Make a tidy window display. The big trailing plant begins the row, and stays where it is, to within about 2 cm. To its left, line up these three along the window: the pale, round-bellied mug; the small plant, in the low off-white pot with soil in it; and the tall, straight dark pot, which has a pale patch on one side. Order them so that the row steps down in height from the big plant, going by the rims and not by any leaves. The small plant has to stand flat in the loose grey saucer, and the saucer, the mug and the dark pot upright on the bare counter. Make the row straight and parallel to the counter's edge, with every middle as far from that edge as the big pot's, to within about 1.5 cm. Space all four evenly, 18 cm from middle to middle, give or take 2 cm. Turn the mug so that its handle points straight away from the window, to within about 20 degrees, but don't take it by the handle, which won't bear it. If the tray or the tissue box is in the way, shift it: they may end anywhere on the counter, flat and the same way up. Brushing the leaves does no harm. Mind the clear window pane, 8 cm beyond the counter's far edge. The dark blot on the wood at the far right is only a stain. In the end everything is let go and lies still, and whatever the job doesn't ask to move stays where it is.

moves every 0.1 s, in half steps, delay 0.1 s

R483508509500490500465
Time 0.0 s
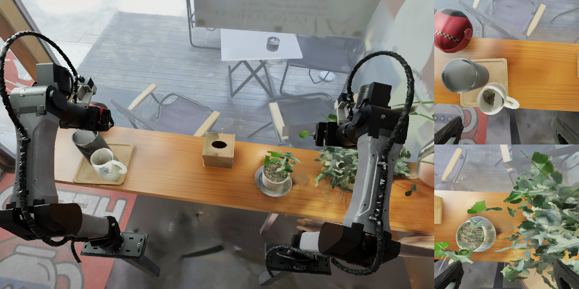C556 R587649355505588548600500491093 L409648369505587549600499492093

R467516517498480498465
R446528529498466498481
R435534539500456496500
R451526534500466498500
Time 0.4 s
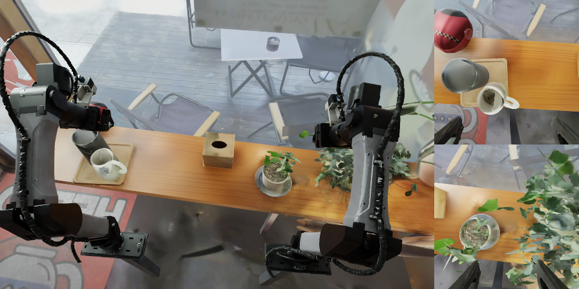C556 R582651356501589546600499498059 L409648369505587549600499492093

R449528538502464498500
R443530541502460500500
R449526534502464500500
R445532537502460500500
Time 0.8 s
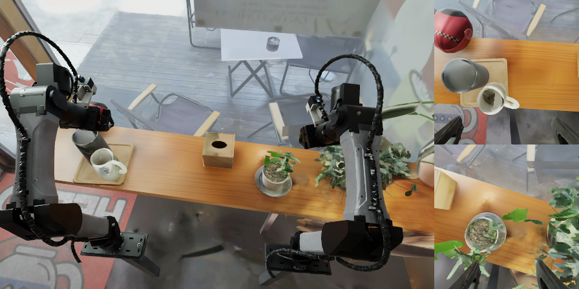C556 R573657361493590543598498519059 L409648369505587549600499492093

R441534539502458500500
R447528533502464500500
R443534535502460500500
R439538535502456500500
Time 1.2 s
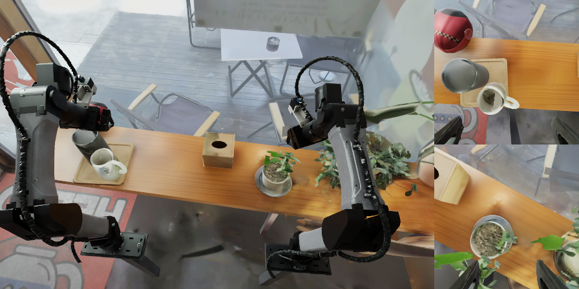C556 R566662365487591540594498535059 L409648369505587549600499492093

R448530530502462502500
R443536533500460502500
R439540533502456502500
R446534527502462502500
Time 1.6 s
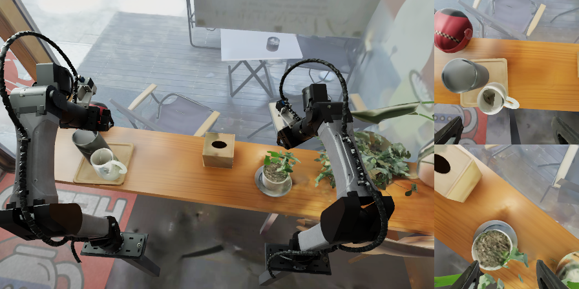C556 R558668369480591536585497553059 L409648369505587549600499492093

R442542527500460502500
R440542531500456502500
R446536527500462502500
R444542527500458502500
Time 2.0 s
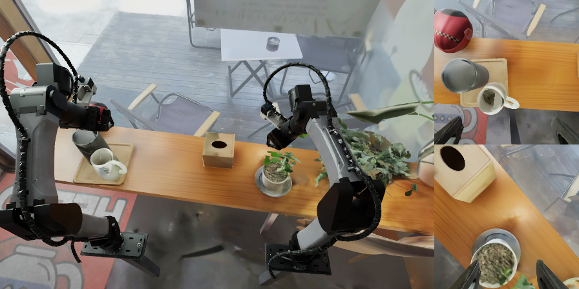C556 R550676373475592530573498568059 L409648369505587549600499492093

R440540529502456502500
R448532524502462504500
R444538527500458504500
R444538531502456504500
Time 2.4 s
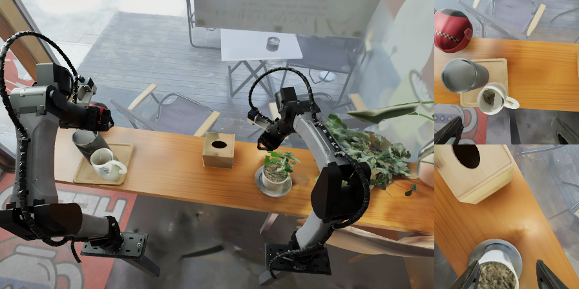C556 R544683376471593523561499579059 L409648369505587549600499492093

R450528526502462504500
R446536525502458504500
R450538522502456504500
R454530522502462506500
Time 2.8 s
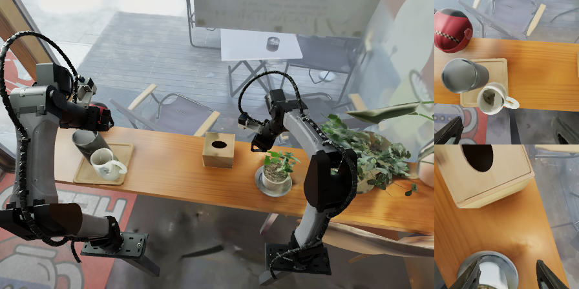C556 R538691379469594516546500589059 L409648369505587549600499492093

R459534517500464506500
R467530513500466506500
R469528513502468506500
R471526508500472504500
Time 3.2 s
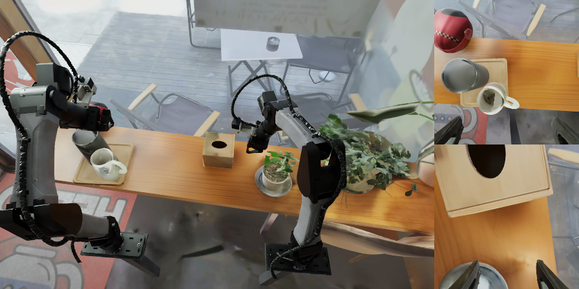C556 R534697381467594510530501595059 L409648369505587549600499492093

R474518506500478506500
R476512506500480506500
R480510504500482506500
R480512504499484506500
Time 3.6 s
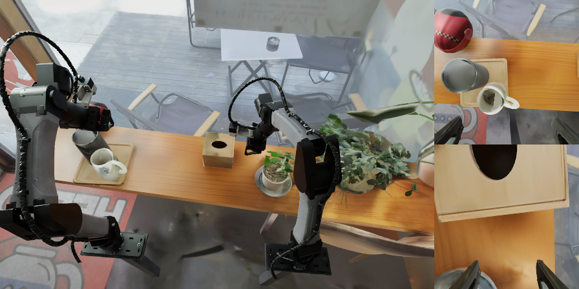C556 R532702382466594507521501598059 L409648369505587549600499492093

R480514504499484506500
R480516504499484506500
R480512502498486504500
R482504499499490506500
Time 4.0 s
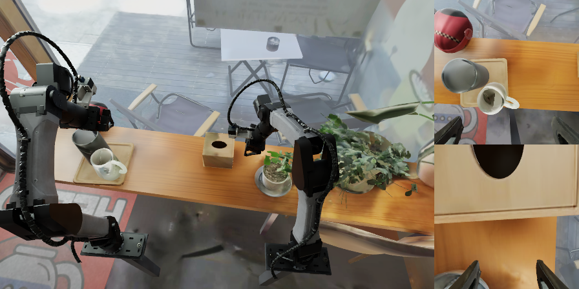C556 R531705383466594504514500599059 L409648369505587549600499492093

R482498499499492506500
R486496501499494506500
R486498499497494506500
R486498499497496506500
